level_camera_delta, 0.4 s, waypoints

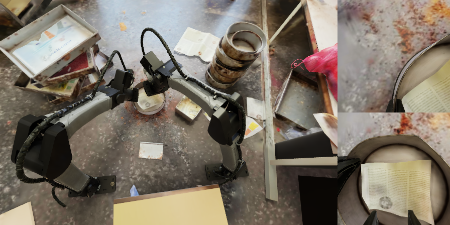R -70 603 342, -35 92 18, 87 25 43, 35. L -167 649 358, 9 85 52, 99 -2 -14, 5. Camera 714, 3 93 36, 100 -3 0

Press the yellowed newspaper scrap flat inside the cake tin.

R503469499504498503501 L493531491495499504495
